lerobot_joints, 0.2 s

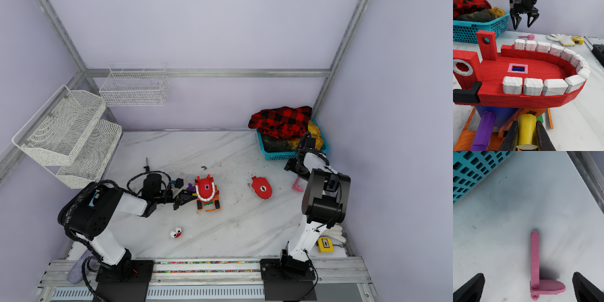R joints -15 107 75 -39 5 18, 392 -428 68, 26 -17 -95, -56 -83 0, 91. L joints -18 100 27 42 58 25, 273 63 90, 17 -95 -26, -98 -19 5, 17. Camera -105 -70 883, 62 -1 -79, -1 -100 1
{"right_j1.pos": -15.4, "right_j2.pos": 107.2, "right_j3.pos": 74.8, "right_j4.pos": -39.3, "right_j5.pos": 4.9, "right_j6.pos": 18.4, "right_grip.pos": 99, "left_j1.pos": -17.9, "left_j2.pos": 100.4, "left_j3.pos": 27.1, "left_j4.pos": 41.9, "left_j5.pos": 58.5, "left_j6.pos": 24.5, "left_grip.pos": 19}

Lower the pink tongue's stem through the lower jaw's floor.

{"right_j1.pos": -16.3, "right_j2.pos": 109.5, "right_j3.pos": 76.5, "right_j4.pos": -40.6, "right_j5.pos": 4.7, "right_j6.pos": 17.5, "right_grip.pos": 99, "left_j1.pos": -17.9, "left_j2.pos": 100.4, "left_j3.pos": 27.1, "left_j4.pos": 41.9, "left_j5.pos": 58.5, "left_j6.pos": 24.5, "left_grip.pos": 0}
